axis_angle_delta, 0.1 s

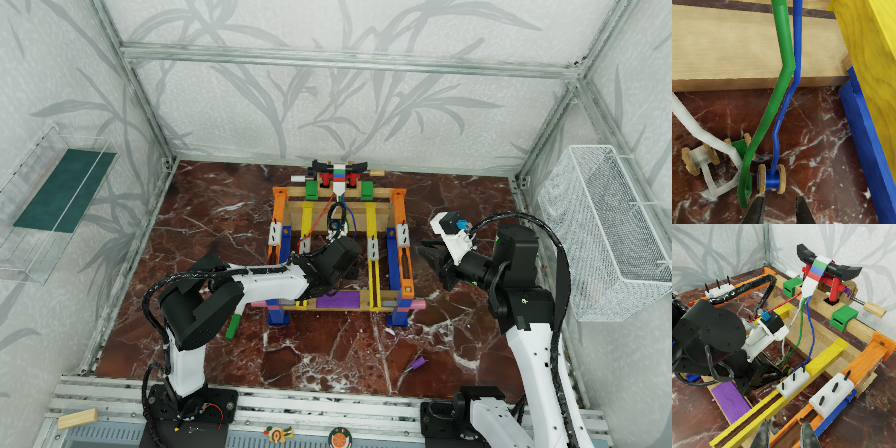R 266 -176 296, 59 72 -37, 78 -63 0, 16. L 364 -26 73, 70 -27 -66, -13 -96 25, 17. Camera -155 -23 967, 57 3 -82, 6 -100 0

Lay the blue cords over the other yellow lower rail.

right position: 0.0 0.0 0.0; rotation: 0.48 0.88 -0.06 0.2; gripper: 1.6
left position: 0.3 0.3 -0.6; rotation: 0.85 0.48 0.23 1.5; gripper: 1.7
